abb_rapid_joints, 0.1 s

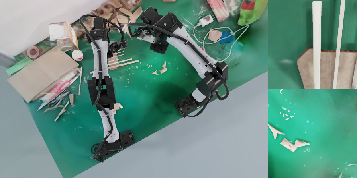R joints 13 98 97 -89 1 -28, 294 -164 191, -1 0 -100, 66 -75 0, 40. L joints -22 139 119 -72 1 82, 428 49 18, -3 0 -100, -97 24 3, 4. Camera 87 71 1225, 9 -5 -99, -48 -88 0
T_ROB_R: MoveAbsJ [12.8,98.3,96.6,-89.1,0.5,-28.1], vmax, fine, tool0;
T_ROB_R: g_MoveTo 39.7;
T_ROB_L: MoveAbsJ [-22.4,138.9,119.1,-72.1,1.3,81.7], vmax, fine, tool0;
T_ROB_L: g_MoveTo 3.9;

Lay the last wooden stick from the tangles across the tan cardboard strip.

T_ROB_R: g_MoveTo 40.2;
T_ROB_L: MoveAbsJ [-22.5,139.0,119.3,-72.1,1.4,81.9], vmax, fine, tool0;
T_ROB_L: g_MoveTo 16.3;
